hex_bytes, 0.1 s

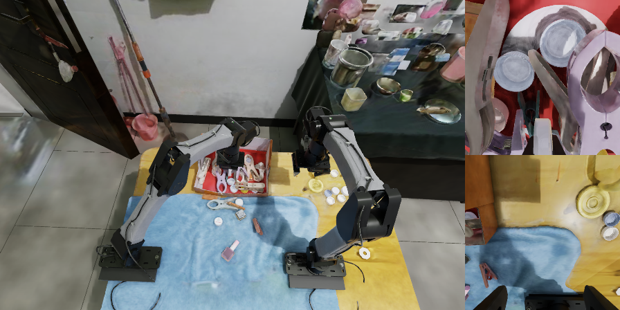R 269 743 426, 0 100 -1, 100 0 -4, 69. L 14 874 508, -1 100 -3, 100 1 -8, 12. Camera 923, 2 83 55, 100 -3 0

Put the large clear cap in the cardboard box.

8008008008008008003E67F280D80C7F77E8807EE6
